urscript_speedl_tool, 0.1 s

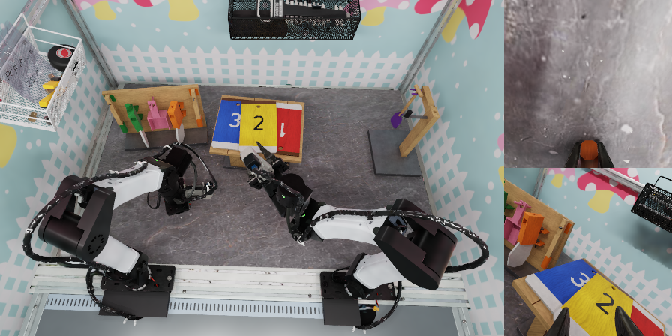R 5 688 435, -47 -1 88, 78 -47 41, 37. L -217 908 364, 8 100 2, 27 0 -96, 13. Camera 922, 0 87 48, 100 0 0

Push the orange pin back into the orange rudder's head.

speedl(in_tool([0.000, 0.000, 0.000, 0.00, 0.00, 0.00]), a=5) # right
rq_move(157) # right
speedl(in_tool([0.013, -0.011, -0.068, 0.04, 0.05, -0.03]), a=5) # left
rq_move(224) # left
